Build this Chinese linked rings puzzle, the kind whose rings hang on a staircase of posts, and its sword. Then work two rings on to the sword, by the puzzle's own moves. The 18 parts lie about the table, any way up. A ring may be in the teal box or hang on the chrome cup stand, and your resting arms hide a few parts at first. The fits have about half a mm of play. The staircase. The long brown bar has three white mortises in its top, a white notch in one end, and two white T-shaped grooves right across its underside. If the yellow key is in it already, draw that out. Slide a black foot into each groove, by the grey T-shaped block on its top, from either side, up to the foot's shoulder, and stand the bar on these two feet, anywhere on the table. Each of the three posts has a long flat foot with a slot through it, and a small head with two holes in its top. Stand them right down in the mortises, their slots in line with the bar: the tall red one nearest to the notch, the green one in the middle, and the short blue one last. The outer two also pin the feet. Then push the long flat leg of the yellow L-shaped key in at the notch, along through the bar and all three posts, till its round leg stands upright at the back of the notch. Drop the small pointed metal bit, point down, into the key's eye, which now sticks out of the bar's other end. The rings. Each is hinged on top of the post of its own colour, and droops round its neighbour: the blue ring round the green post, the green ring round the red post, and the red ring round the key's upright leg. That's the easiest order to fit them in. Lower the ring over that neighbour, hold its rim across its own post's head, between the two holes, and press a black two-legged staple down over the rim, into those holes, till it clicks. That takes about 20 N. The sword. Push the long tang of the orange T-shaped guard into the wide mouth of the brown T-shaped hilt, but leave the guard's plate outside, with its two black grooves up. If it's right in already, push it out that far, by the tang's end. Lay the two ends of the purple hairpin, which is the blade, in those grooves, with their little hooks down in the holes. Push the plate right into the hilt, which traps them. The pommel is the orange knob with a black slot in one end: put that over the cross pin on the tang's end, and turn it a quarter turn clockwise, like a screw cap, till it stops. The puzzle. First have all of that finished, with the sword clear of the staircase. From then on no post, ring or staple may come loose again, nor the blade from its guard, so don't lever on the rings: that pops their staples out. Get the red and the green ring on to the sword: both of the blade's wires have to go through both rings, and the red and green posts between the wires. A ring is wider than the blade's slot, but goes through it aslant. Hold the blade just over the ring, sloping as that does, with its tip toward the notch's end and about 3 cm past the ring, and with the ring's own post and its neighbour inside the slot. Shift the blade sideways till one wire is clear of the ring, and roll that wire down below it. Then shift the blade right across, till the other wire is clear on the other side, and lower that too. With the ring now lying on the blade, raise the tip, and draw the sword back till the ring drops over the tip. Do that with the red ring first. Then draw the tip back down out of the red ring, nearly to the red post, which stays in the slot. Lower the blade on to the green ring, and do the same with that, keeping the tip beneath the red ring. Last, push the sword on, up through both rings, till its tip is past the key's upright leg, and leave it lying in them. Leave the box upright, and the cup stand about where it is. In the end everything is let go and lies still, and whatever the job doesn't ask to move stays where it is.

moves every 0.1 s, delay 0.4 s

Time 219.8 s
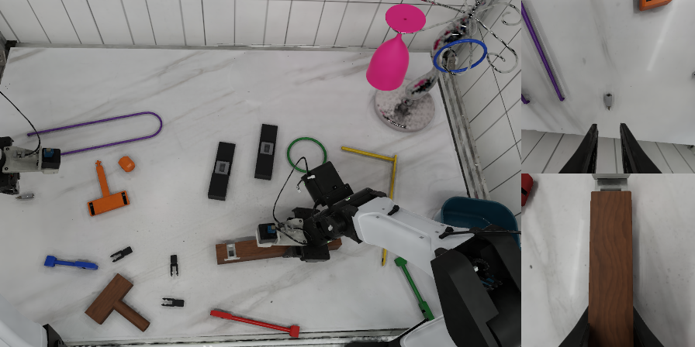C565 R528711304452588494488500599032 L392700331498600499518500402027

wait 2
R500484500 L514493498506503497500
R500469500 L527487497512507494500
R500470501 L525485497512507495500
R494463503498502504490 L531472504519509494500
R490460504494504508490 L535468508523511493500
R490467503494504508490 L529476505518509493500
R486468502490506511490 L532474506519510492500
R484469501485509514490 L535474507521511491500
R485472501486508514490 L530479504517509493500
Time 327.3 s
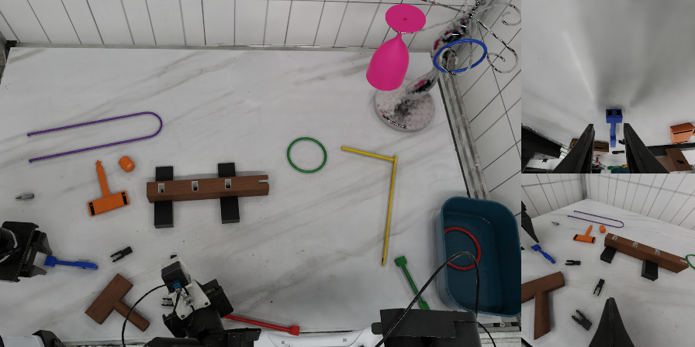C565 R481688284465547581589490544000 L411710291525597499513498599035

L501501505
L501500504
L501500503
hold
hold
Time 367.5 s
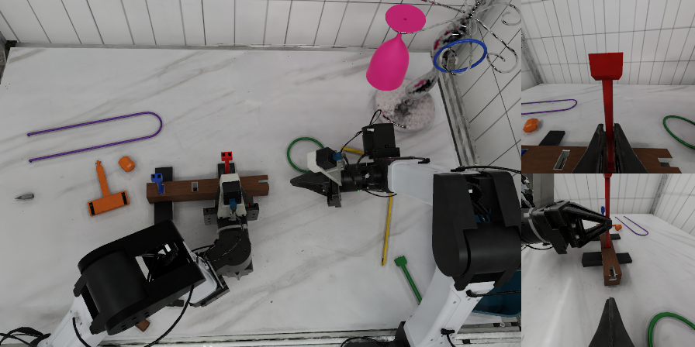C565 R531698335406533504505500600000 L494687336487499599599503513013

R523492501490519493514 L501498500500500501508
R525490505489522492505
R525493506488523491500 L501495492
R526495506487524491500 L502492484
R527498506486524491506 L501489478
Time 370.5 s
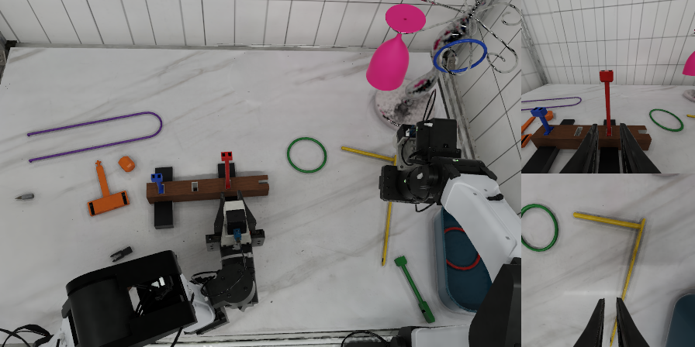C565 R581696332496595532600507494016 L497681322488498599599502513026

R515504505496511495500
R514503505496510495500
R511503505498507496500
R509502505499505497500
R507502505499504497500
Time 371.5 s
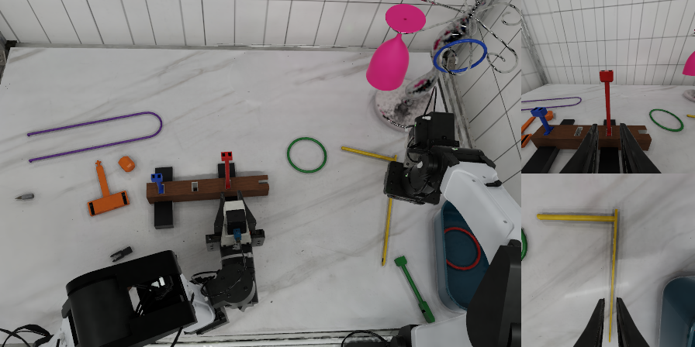C565 R586697331506597523597499478016 L497681322488498599599502513026

R502500503
R501499503
R500500502
R500500502
hold
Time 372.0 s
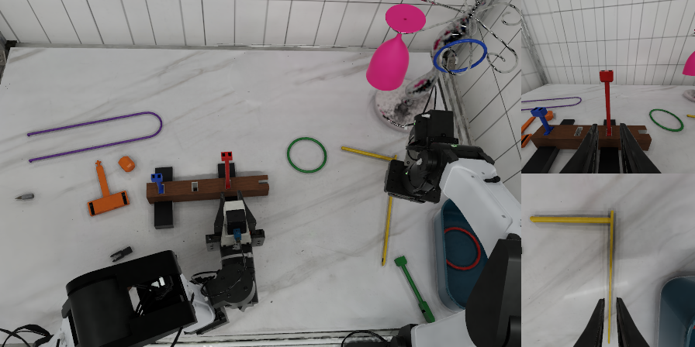C565 R587698332508597522597497476016 L497681322488498599599502513026

hold
hold
hold
R500509501
R501516502
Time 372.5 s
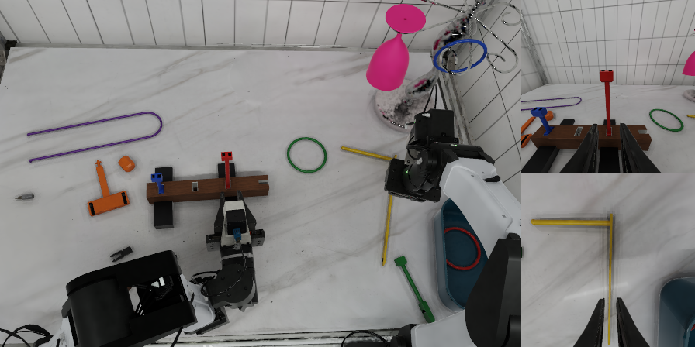C565 R587698333509597523597497476016 L497681322488498599599502513026

R501521502
R501520499
R500518499
R500515500501500500500
R500514499
R500514498501499500500
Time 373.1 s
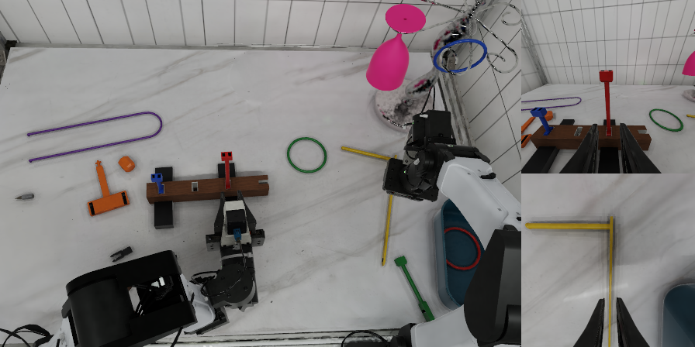C565 R588701334509597524597497475016 L497681322488498599599502512026

R500513498
R500514498501499500500
R500512498
R500510497
R499507496
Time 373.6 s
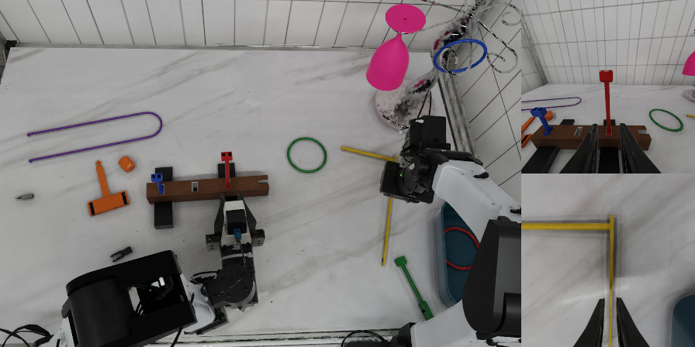C565 R588705336509596525597497475016 L497681322488498599599502512026

R499505495
R499506494
R498506493
R499505494
R499502496
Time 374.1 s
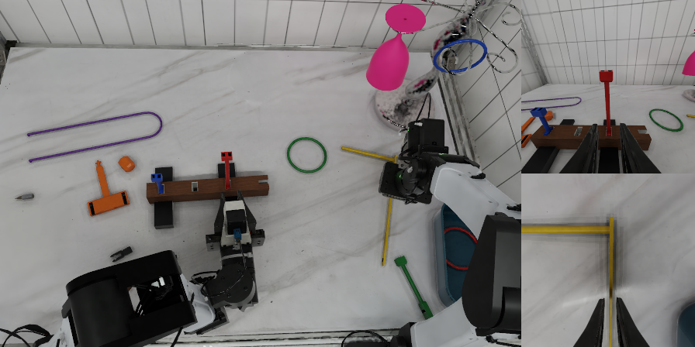C565 R588707337509596527597498475016 L497681322488498599599502512026

hold
hold
hold
R499502500
R499505500499500500500
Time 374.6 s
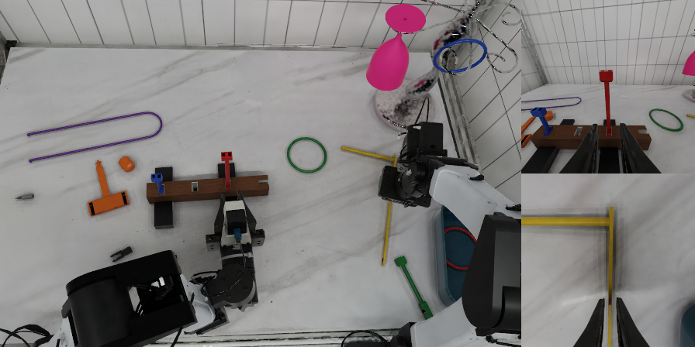C565 R588709335509596526597497475016 L497681322488498599599502512026

R499508500498500500500
R499510500497500501500
R499508500
R499503502
R500500503
R500499503
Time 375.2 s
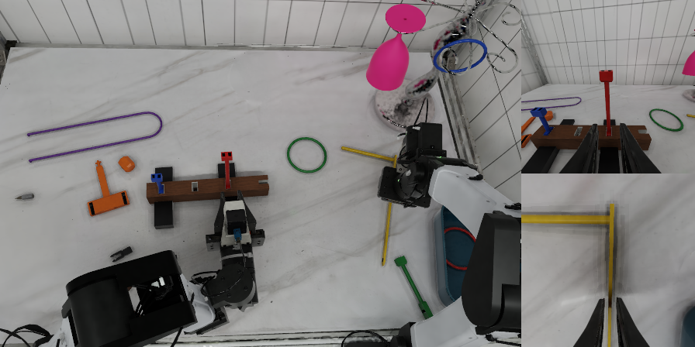C565 R588710335509596525597497476016 L497681322488498599599502512026

R500499503
R500499503
R500499503
R500499503
R500498503
R500498502
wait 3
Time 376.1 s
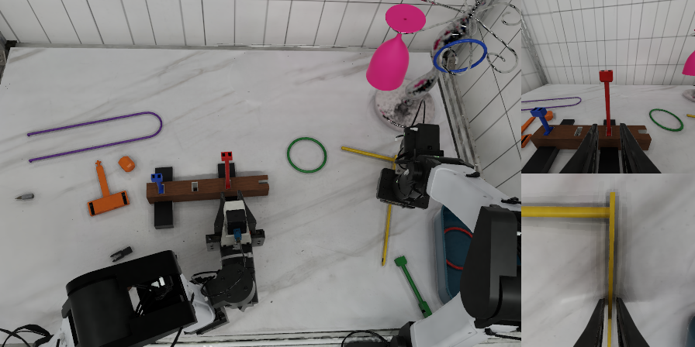C565 R588712335509597523597497476016 L497681322488498599599502512026

hold
R500500499500501500483
R500500499500501500483
R500500499500500500495
hold
hold
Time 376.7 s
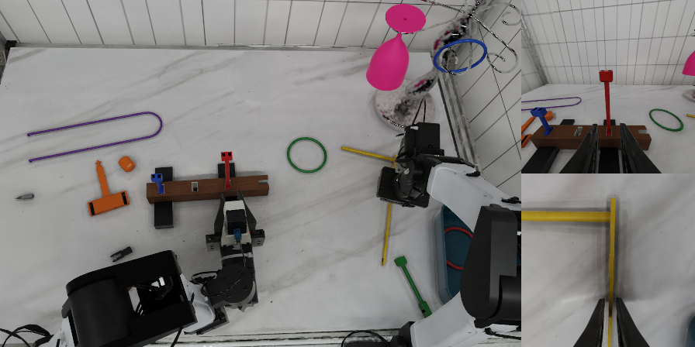C565 R588711335509597523597497476010 L497681322488498599599502512026

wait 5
R500486499
R500471499
R495460493500503500497
R490453490502506499497
R483461479502512499497
R476473470500515500497
R477484468499517500497
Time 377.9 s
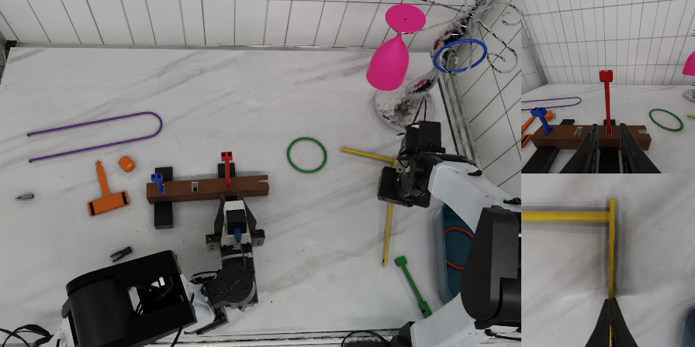C565 R588709334508597522597497476004 L497681322488498599599502512026

R478497463498519500497
R479505461498521499497
R480507463499521499497
R481511467501521499497
R485512473502521498497
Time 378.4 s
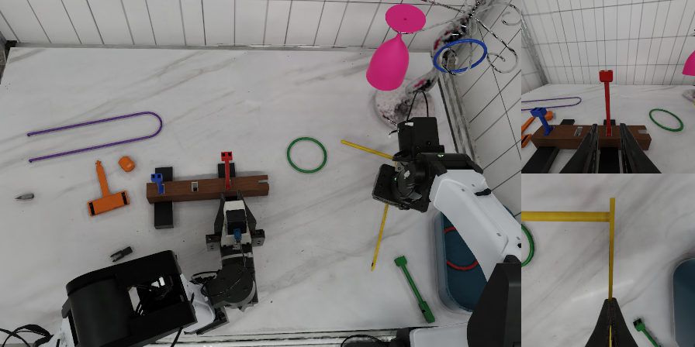C565 R580696327510597523594499465004 L497681322488498599599502512026

R487514477503519498497
R493509487503515498497
R498509495504511498497
R501509501505508498497
R501512501505505498497
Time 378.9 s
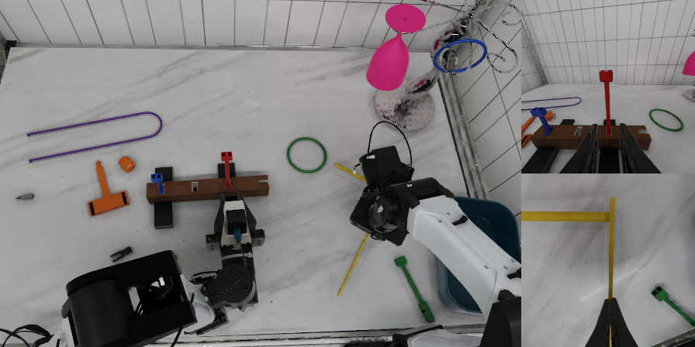C565 R571701312514598516585496448004 L497681322488498599599502512026

R500512501504504498497
R500511502503503498497
R500509503503502497497
R501510502502502497497
R502510502502501497497
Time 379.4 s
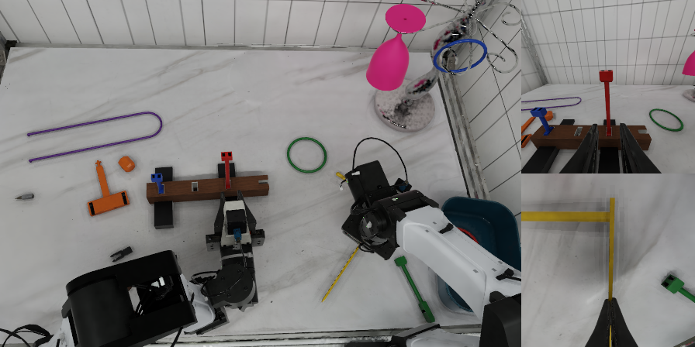C565 R569706308516598515579497439004 L497681322488498599599502512026

R503510502501501497497
R503508502501501497497
R503505502501501497497
R503503501502501497497
R503502500501501497497
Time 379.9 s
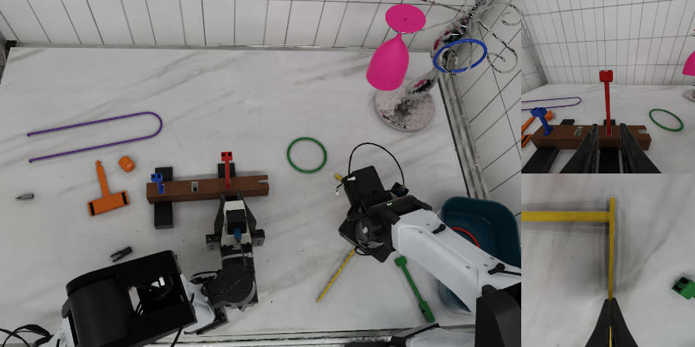C565 R568710308516597516578498437003 L497681322488498599599502512026

R504502500501500497497
R503501500
R502501500
hold
hold
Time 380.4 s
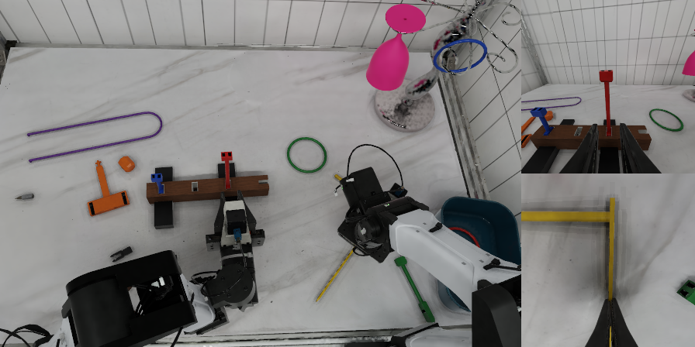C565 R568711309516597517577498437003 L497681322488498599599502512026

hold
hold
R500500499500500500518
R500500499500500500518
R500500499500500500514
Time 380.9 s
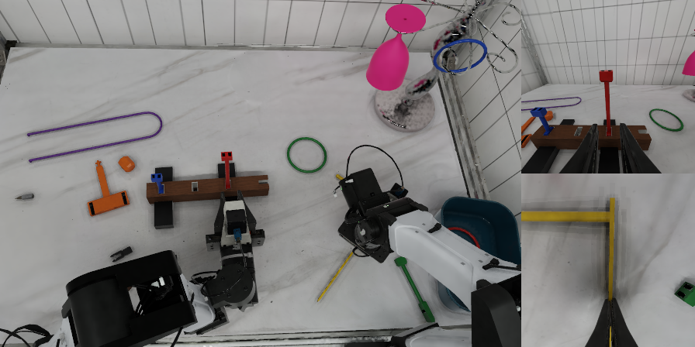C565 R569711309518597518577497437004 L497681322488498599599502512026

R500500499
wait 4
R498492499
R497483497
R496475497
R496468499
R497462499500500501500
R498459495499499500500
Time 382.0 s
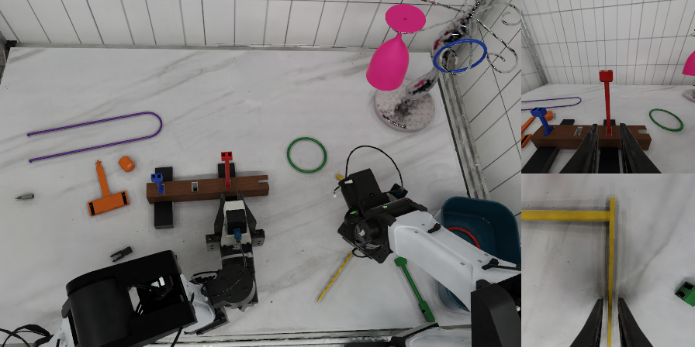C565 R569711308518597518578497437020 L497681322488498599599502512026

R504465492494492501500
R510472489490485501500
R515481487487479502500
R515484487485476503500
R512485488486473504506
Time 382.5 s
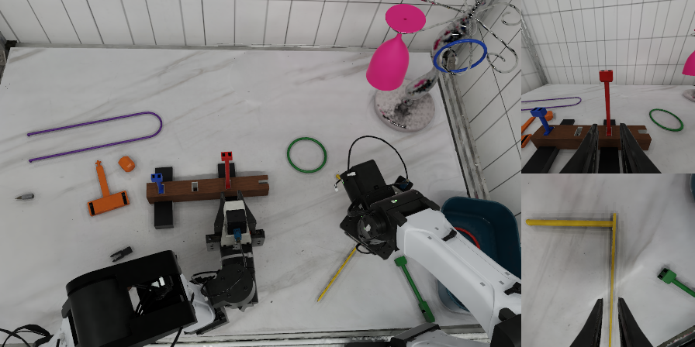C565 R567700308517597519579498438020 L497681322488498599599502512026

R510485490487472505506
R510490490486471505506
R510493490486471506500
R510497491485471506505
R510499491485471506500
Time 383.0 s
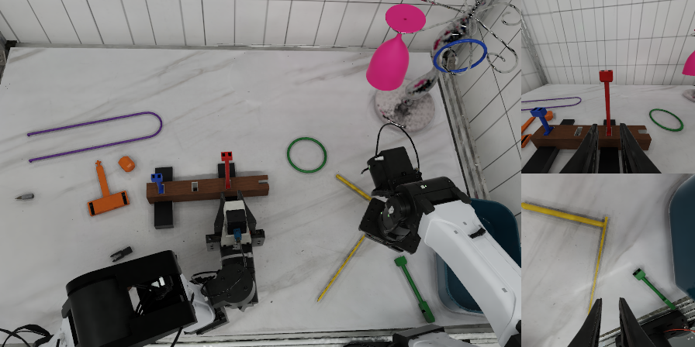C565 R574693306515599509589491456024 L497681322488498599599502512026

R510502491486471506500
R511503491486472506500
R510505492487474506500
R509505494489476506500
R507504495491479506500
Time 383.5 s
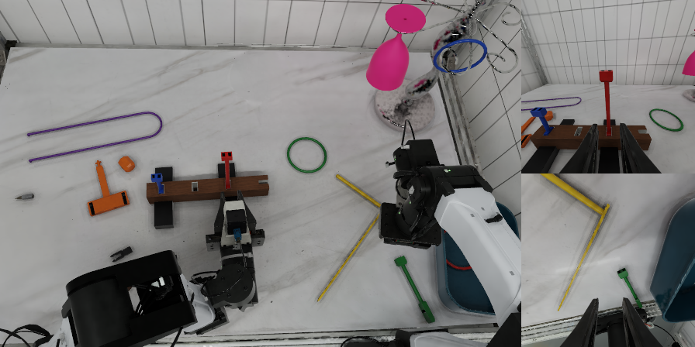C565 R580692303511599496598488487031 L497681322488498599599502512026

R503501497494485505500
R503500497494488505500
R503501497494489504500
R505502496493490504500
R505502496494490504500
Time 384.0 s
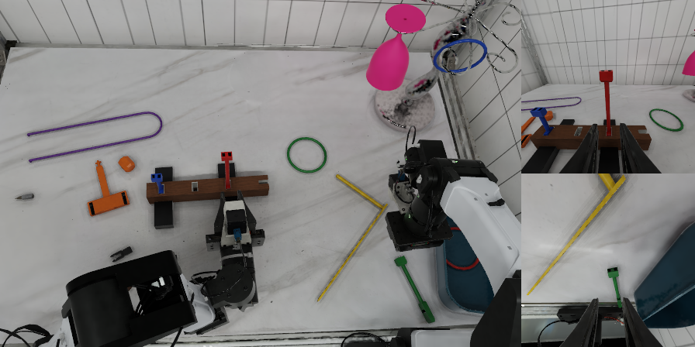C565 R585696301511598485598492515031 L497681322488498599599502512026

R505502497494490504500
R503500498496493503500
R501499498497495503500
R500497499498498503500
R500497499498499503500
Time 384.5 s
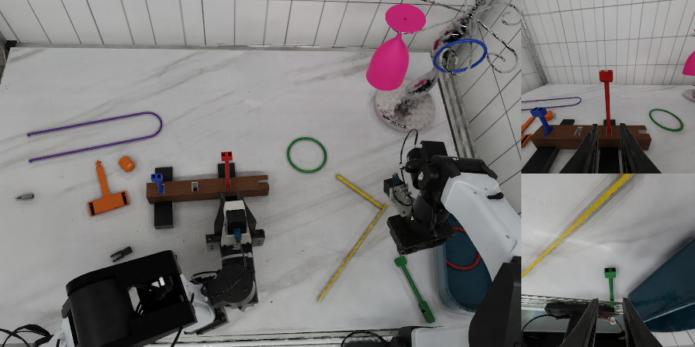C565 R587698300511597480596495528031 L497681322488498599599502512026

R499497499498499502500
R499497499498499502500
R499497499
R499498498
R499499498
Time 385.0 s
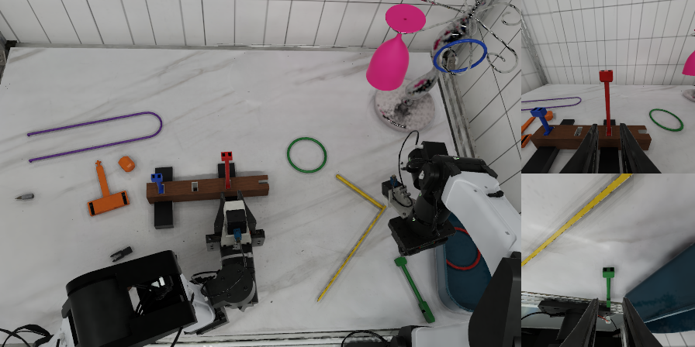C565 R588698300511597479594496532031 L497681322488498599599502512026

R499500498
hold
hold
hold
hold
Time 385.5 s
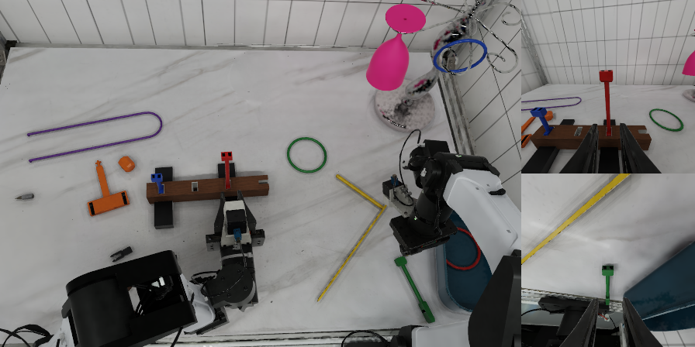C565 R589697300511597477594497534031 L497681322488498599599502512026

R499509500
R500516499
R500521498
R501521497
R501518499503501500500
R501515501505501500500
R501514501505501500500
R501512501506500500500
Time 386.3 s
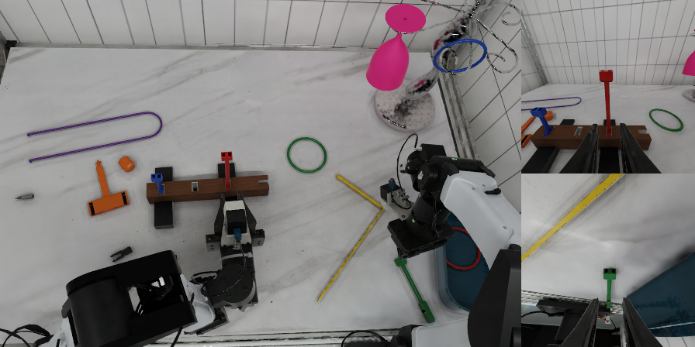C565 R588701299510596476594498533031 L497681322488498599599502512026

R501511502507500499500
R501510501507500499500
R501507503507500499500
R501503504506500499500
R501501505505500499500
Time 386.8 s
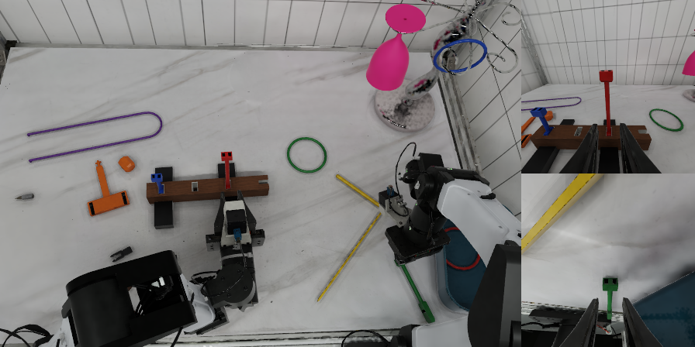C565 R589706297510597477595498532031 L497681322488498599599502512026

R501500503504500499500
R501500502504500499500
R501500502503500499500
R500503501501500500500
R501506501498500500500
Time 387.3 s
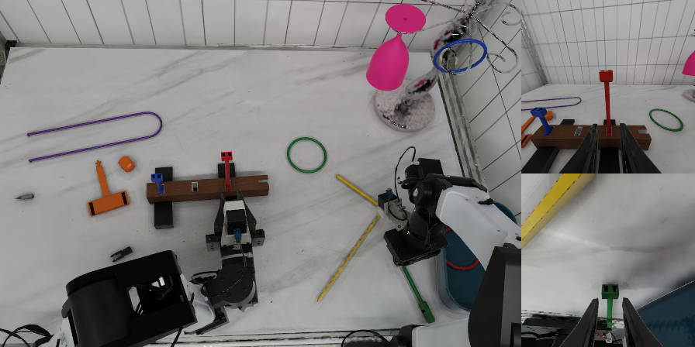C565 R589708297510597480595497532031 L497681322488498599599502512026

R500509500496500500500
R500511498494500500500
R500508499495500500500
R501504501
R501502502
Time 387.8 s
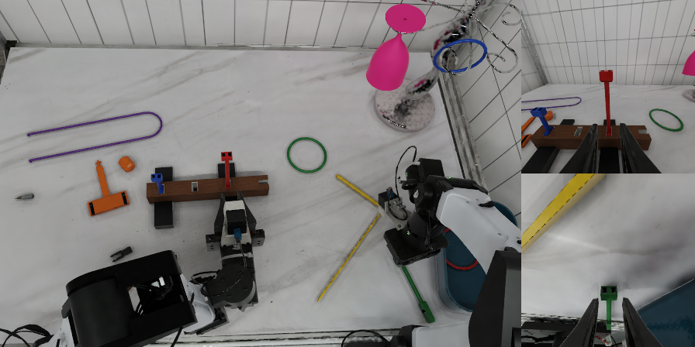C565 R589709298510598482595496532031 L497681322488498599599502512026

R501501502
R501501502
R501501502
R501501502
hold
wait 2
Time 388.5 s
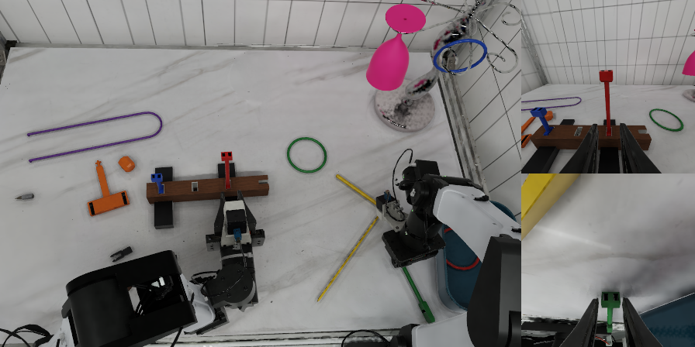C565 R589711297510597478595498532031 L497681322488498599599502512026

hold
R500500500500500500478
R500500500500500500478
R500500500500500500487
R500500500500500500490
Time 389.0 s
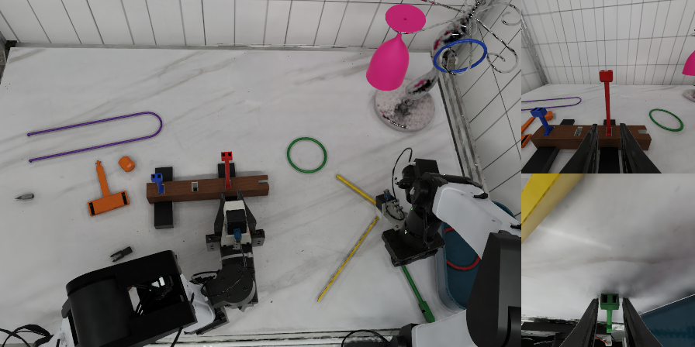C565 R589711298510597478595498532031 L497681322488498599599502512026

R499500500500500500490
R499500500500500500490
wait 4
R500490500 L489494492499505501500
R500480500 L479488484498509502500
R500471500 L470481478497513501500
R500474497 L482480483499511497500
R498477496500499500490 L484484483498512498500
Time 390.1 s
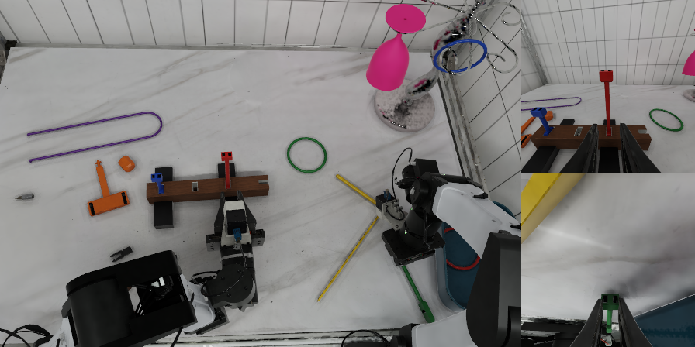C565 R589711298510597478595498532019 L497681322488499599599503512026

R497480497 L483490481497515502500
R496480500500499499490 L475489476496517503500
R496483501 L484488481497514500500
R495486502501499498490 L485491482496515502500
R495487503501499498490 L483498481494517506500
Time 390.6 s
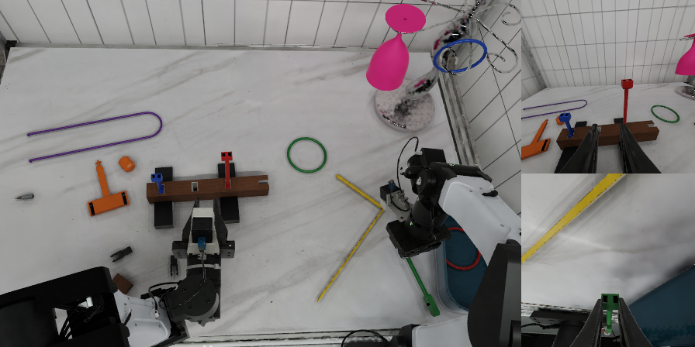C565 R589704300510597479595497532019 L485675315499501600600506501026

R496487507502499497490 L475499478494518507500
R495488510503499497490 L472498478493521507500
R495489511503499496490 L471507480492523511500
R496492507501500497490 L481519484491521515500
R495493510501500496490 L485532485488524519500
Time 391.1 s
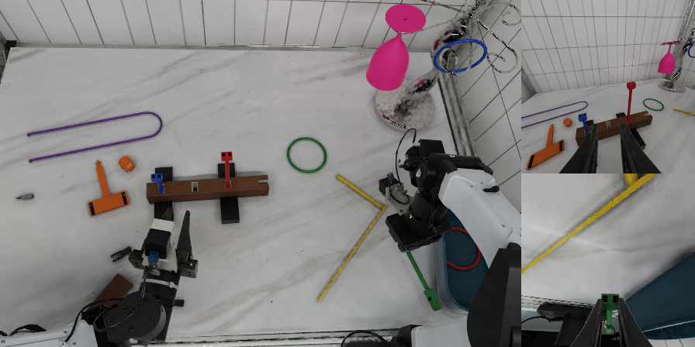C565 R587699303511598481594496534019 L474666307517503598598503483026

R495493513501499496490 L489542487486529523500
R492493518503498495490 L484534489487532518500
R491492522505498495490 L491524486488539512500
R491493523505499494490 L505529488487547510500
R491493525506499494490 L506526492490551506500
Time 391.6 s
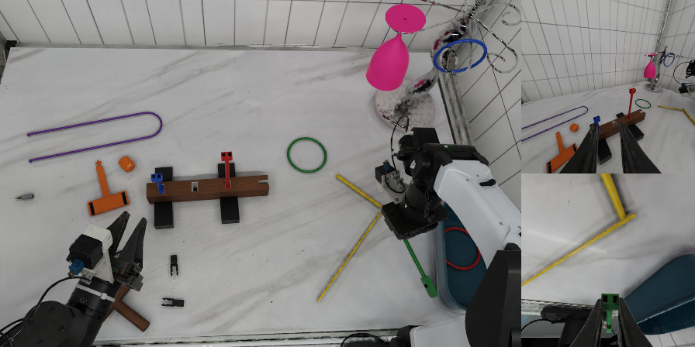C565 R585696308514598486593492535020 L459660303534503594594503466026

R488493531507499494490 L506520499494550502500
R485492536509499494490 L508511504500549499500
R485492537510499494490 L511498507510544497500
R484492538511499494490 L514492511518539498500
R483492539511499493490 L510493516521532501500
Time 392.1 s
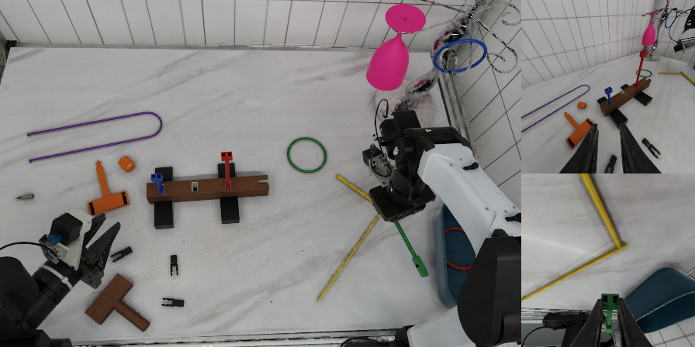C565 R580694317519598492591485538020 L447676306549531581585504447026

R481491542512499493490 L505502522516527501500
R487494531509499495490 L504503514511518501500
R487493530510500495490 L505507512508516500500
R486491531511500495490 L505510513506516500500
R479489539513499495490 L504517521502518499500
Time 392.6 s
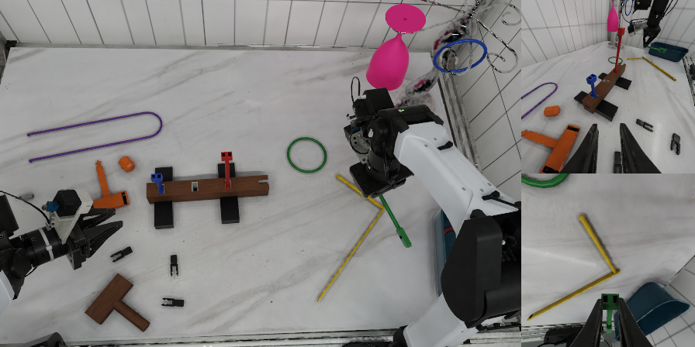C565 R572691331525597503589476539020 L448686313579535550555495416026

R483492530510499496490 L505513513501514499500
R483492530511500496490 L507509506501512498500
R482491532512500496490 L507507504500511498500
R477488538514499496490 L506511510498511498500
R481490530512499497490 L505510507497509498500
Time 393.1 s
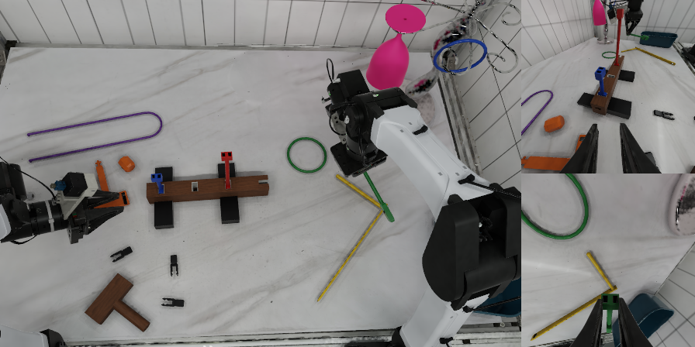C565 R564689343528595515586468539020 L446693323586536536538501408026

R480489530513500497490 L506504499497506498500
R478488531514500497490 L506500494497504498500
R472486537516500497490 L506498494497503498500
R477489530514500498490 L505499495497502498500
R476488529514500499490 L505499496497502498500
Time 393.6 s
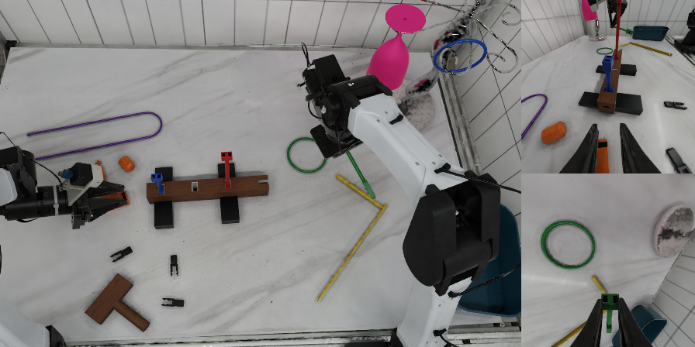C565 R556686353530592526584462538020 L446698328589537526527503404026

R475486529516500499490 L504499497497501498500
R468482534518500500490 L504499498497501498500
R473485528516500500490 L502499499
R471484526517500501490
R470483524518501502490
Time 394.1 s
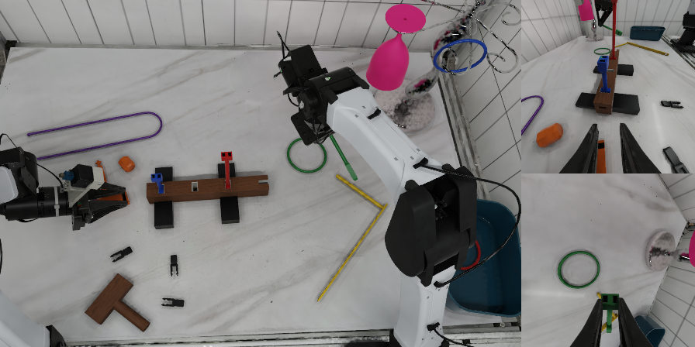C565 R546683362530587538583456535020 L447698327590536524525502403026

R463479527521501503490
R469481524518501503490
R467480521519501504490
R466478518520501505490
R462475518522501506490
